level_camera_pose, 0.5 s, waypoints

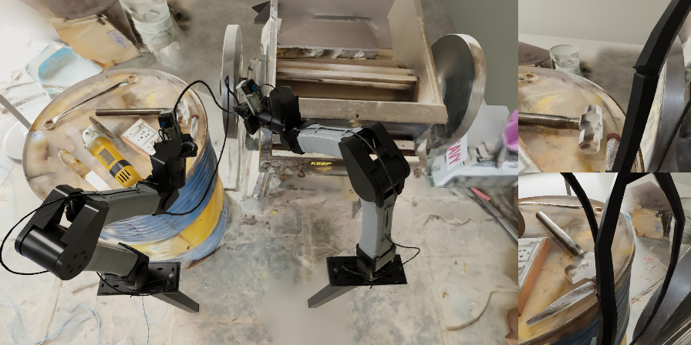R -54 712 606, -79 28 55, 58 1 82, 5. L -219 702 524, -11 15 98, 99 -5 12, 5. Camera 880, 1 88 48, 100 -2 0
R487678401421528555558501582005 L445676381489515598599495512005

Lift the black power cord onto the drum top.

R488681401422530555558501582000 L445676381488516598599495513000
